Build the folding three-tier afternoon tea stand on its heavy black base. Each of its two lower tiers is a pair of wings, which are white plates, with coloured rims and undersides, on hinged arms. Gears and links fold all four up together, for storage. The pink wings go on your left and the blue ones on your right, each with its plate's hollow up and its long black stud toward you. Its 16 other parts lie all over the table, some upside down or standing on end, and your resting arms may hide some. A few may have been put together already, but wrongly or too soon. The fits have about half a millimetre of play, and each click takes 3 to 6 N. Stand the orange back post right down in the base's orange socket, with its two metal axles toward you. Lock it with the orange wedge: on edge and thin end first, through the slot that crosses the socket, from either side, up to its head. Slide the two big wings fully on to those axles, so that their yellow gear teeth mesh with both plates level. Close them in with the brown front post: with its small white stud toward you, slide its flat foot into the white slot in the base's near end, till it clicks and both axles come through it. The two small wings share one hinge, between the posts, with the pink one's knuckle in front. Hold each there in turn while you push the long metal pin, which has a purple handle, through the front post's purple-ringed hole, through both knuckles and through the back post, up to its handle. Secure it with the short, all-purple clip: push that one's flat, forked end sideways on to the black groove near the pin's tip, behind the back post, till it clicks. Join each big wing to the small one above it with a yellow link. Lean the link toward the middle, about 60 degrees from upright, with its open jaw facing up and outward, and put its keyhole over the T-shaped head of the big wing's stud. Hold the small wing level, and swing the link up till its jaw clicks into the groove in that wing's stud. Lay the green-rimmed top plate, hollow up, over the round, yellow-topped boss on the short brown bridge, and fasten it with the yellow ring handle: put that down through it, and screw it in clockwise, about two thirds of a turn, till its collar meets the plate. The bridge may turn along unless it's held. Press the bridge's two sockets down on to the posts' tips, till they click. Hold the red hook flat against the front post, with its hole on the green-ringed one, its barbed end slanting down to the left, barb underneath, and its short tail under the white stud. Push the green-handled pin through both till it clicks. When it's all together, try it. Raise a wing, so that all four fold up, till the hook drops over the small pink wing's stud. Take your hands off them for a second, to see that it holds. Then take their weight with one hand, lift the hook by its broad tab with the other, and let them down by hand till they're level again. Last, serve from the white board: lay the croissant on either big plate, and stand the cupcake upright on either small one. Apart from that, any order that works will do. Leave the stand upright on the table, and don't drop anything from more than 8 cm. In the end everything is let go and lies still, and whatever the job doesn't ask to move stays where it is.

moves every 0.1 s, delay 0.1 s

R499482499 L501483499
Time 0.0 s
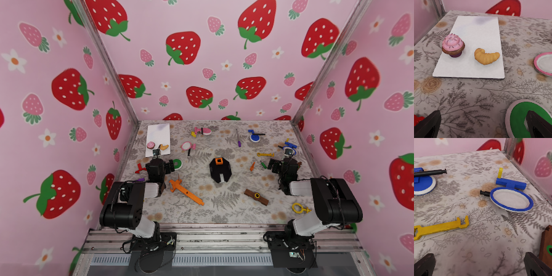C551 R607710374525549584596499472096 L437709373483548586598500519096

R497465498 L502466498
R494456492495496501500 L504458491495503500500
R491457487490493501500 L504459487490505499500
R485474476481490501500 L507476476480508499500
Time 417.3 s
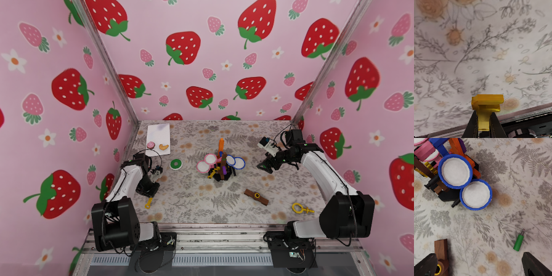C551 R570685358449580532562508578091 L435708322504600492594494467013

R471507509504483510500 L539494509511486487490
R469509509504481510500 L540493513513485486490
R468507510505480511500 L543493515515483485490
R471504509505482510500 L537493514513486487490
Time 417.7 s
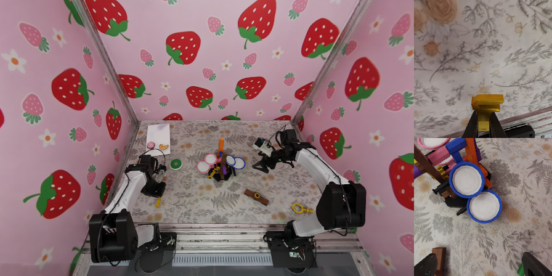C551 R564689361440576525549510587091 L446707323514599503596487476013

R470503511506481511500 L539492517515485486490
R468500512507480512500 L542492520516483484490
R471498511506483511500 L536493517514486486490
R470502510506482511500 L539490519515485485490
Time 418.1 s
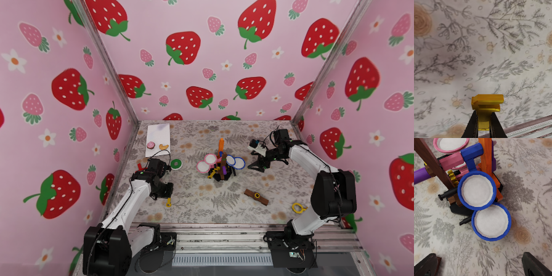C551 R557692363431571517533509594091 L457707324523596515597480485013

R468503509506480512500 L542489523516483484490
R472501509505483510500 L536490520514486486490
R470503508505482511500 L536488522516483485490
R469503507505480512500 L538486526518481485490
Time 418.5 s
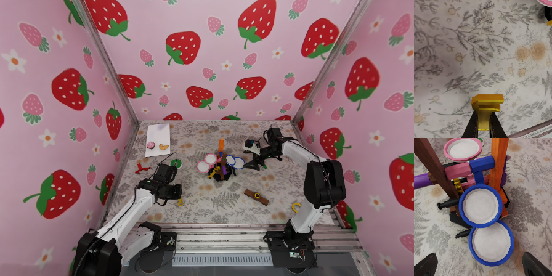C551 R550695366425566509518506598091 L468707325531591527595470492013

R473502506503483511500 L534487523516484487490
R473505504502482511500 L536484526517482485490
R472506500501481511500 L538482529519480484490
R475503500500484510500 L533484525518483486490
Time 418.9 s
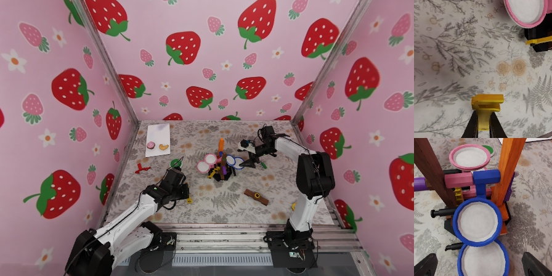C551 R544697370420560501501501600091 L478707328535585540593463499013

R481502495498489508500 L536482526518482484490
R489499491496494506500 L538480529520479482490
R492497493496496505500 L533481526518483484490
R493497494496497505500 L536479526519482482490
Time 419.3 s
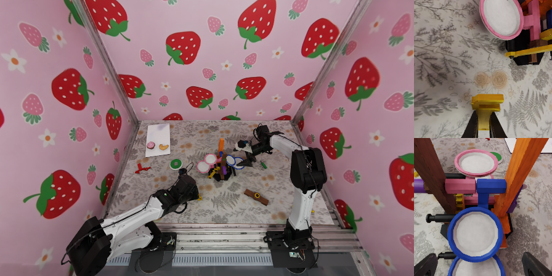C551 R541699371418557495492498600091 L489708330536577552590456503013

R493498495496498505500 L538476528521480480490
R494499496496499504500 L534477523518483482490
R495501497496499502500 L536478522519482480490
R497501498 L539475524521480478490
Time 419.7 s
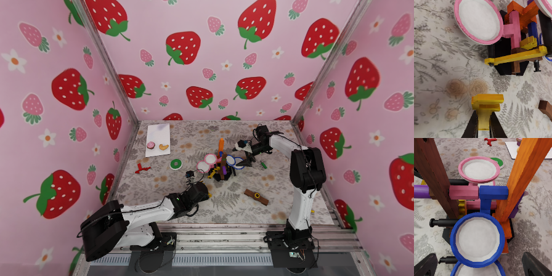C551 R539698370416554492490499599091 L499709333535567565585448508013

L533478521518483481490
L537476521519483479490
L542471524521482476490
L538472520518485479490
